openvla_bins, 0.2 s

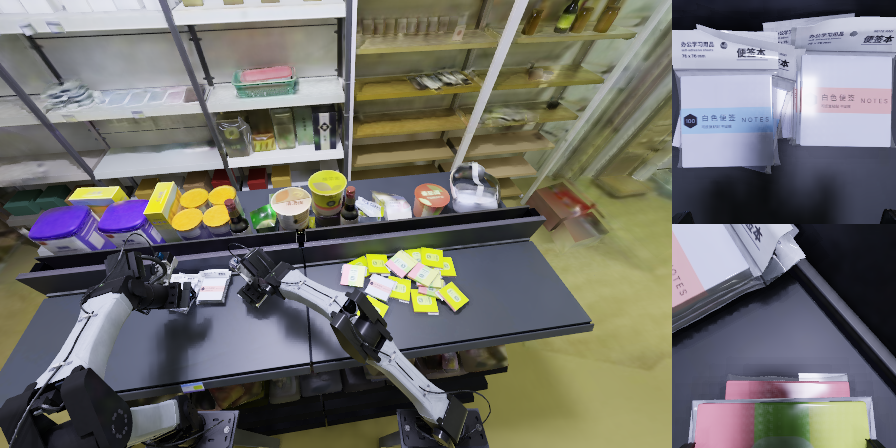R -273 204 886, -55 28 79, 48 -66 58, 76. L -456 206 777, 1 25 97, 100 -6 1, 90. Camera 854, -1 -65 -76

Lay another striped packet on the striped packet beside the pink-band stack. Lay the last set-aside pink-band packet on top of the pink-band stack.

128 131 133 128 128 128 96 123 129 124 128 129 128 249
